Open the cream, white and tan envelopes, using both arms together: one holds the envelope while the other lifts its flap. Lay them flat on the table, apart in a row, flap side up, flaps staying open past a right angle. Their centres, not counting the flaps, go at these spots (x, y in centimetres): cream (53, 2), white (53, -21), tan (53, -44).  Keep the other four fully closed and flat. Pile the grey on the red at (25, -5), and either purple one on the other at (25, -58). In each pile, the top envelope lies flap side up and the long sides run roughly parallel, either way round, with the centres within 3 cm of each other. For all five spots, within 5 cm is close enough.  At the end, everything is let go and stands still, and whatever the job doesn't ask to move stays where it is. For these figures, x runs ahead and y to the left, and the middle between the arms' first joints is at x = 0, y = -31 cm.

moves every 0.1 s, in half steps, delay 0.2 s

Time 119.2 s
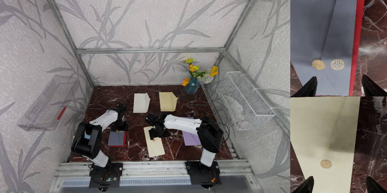C551 R518708332497599490599505515083 L453711345501600499600499494074

L564494456525538480494
L567498465528538476488
L571496476533538474491
L574494481536536473490
L575492484536536473494
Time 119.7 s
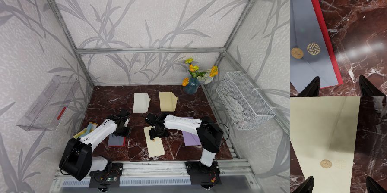C551 R518708332497599490599505515083 L463707335511599510596492472062

L577490484537536471491
L577490484537536471494
L577488482537538471491
L578486485537538469494
L581484484537536469491
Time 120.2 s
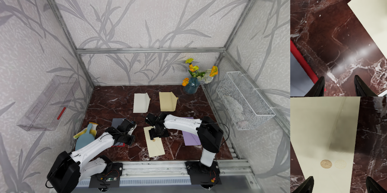C551 R518708332497599490599505515083 L475708327529593522584487447047

L581482484538536467494
L583478484538536467491
L582476486541534466493
L584474487541534466491
L584470487541534464494
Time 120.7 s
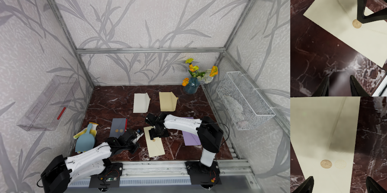C551 R518708332497599490599505515083 L487710319548584527565487425033

L564466501533522470500
L563464503533520470493
L559466501530518471494
L558472494530520473500
L545470500524514477500
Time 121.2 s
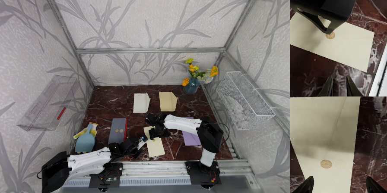C551 R518708332497599490599505515083 L497710314563573527547492412021

L544464504522512476494
L542466503521510478494
L539472500520512480500
L535476498518510481500
L532472499518510481500
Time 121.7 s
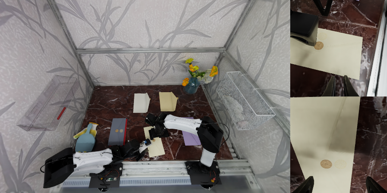C551 R518708332497599490599505515083 L503710311570566526537497407015

L533470498517510479500
L532470499516510480500
L527472502513506482500
L523472502511504483500
L518472503510502485500
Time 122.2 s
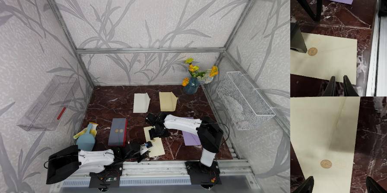C551 R518708332497599490599505515083 L506710310574562525531501405014

L516474502509502488500
L516476504507502488500
L514476503507500488500
L513478505507500488500
L513478505506500489500
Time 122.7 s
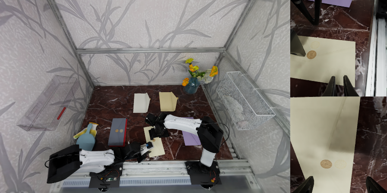C551 R518708332497599490599505515083 L507709310576560525530502405014

L513478505506500489500
L513478505506500489500
L513478505506500489500
L513478505506500489500
L513478505506500489500
L513478505506500489500
L511480504506500489500
L509484504505500493500
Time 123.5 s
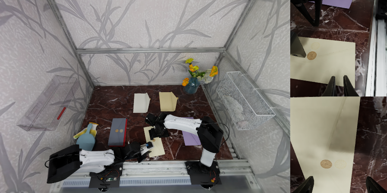C551 R518708332497599490599505515083 L508709310576559526530502405014

L504490501
L502496501
L502496501
L502496501
L502496501
L502496501
L502496501
L503496499
hold
R498520499 L498520499
R496540500 L493544502
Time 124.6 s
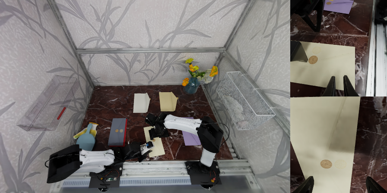C551 R518708332497599490599505515083 L509707310578557527530504405014

R496548499 L491542501
R501550496 L497516501
R507540494499500497500 L513480505505500487500
R509534493498500495500 L511480504504500489500
R513532488497500492500 L505490504500498494500
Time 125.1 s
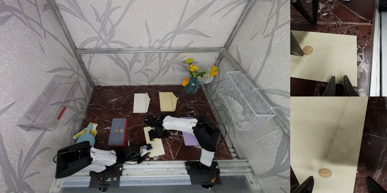C551 R517714332497599490599505515083 L507714310576559526530504405014

R518532486495500492500
R523532483493500489500
R526534482493500489500 L497502503
R531538480492500486500 L497502503
R534540479490500486500
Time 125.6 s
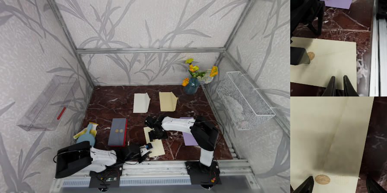C551 R517717332498599489599504515083 L508712310579556527530504405014

R537546476489500483500
R540550473490500481500
R543554471488500481500
R545554472488500481500
R546554470488500481494
R545554472488500481494
R547554471489500479488
R547554471487500478488
R547554471487500478488
R549554472488500476488
R549554472487500478488
